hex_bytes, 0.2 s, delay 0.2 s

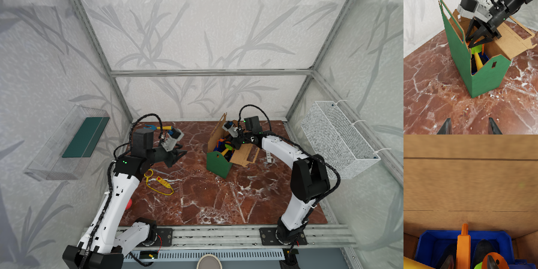R 128 713 565, -69 61 39, 47 -2 88, 31. L -84 571 402, 71 47 53, 60 0 -80, 33. Camera 882, 0 76 65, 100 1 0

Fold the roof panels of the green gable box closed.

7B481B6AA800800800FFF800800800800800800A32
